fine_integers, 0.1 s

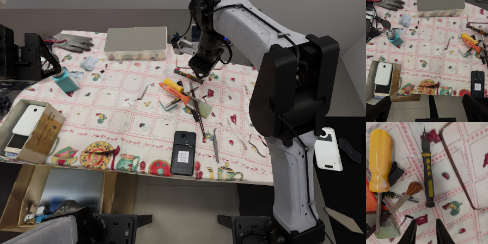R 465 -52 67, 12 8 -99, 84 -54 6, 27. L 273 273 307, 47 -1 -88, -1 -100 0, 95. Camera 56 -3 551, 43 2 -90, 2 -100 -1
46474,-5196,6745,-27360,-14972,-2236,2728,27340,27289,30689,30401,-159,7643,9460

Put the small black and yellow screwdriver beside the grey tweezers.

47039,-5052,6931,-26685,-15468,-2139,2688,27341,27285,30695,30398,-159,7646,9460
